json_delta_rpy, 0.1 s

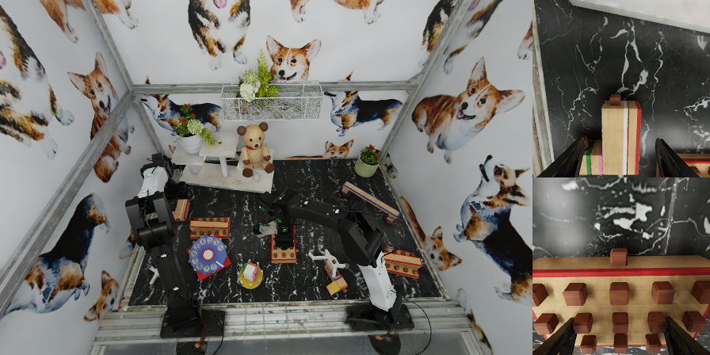R 273 -6 48, -1 -3 -100, 100 -3 -1, 77. L 468 437 78, 25 -1 -97, 0 -100 1, 64. Camera -130 71 884, 65 -2 -76, -3 -100 0

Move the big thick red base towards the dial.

{"right": {"position": {"x": 0.2, "y": 0.1, "z": -0.3}, "grip": 0.39}}
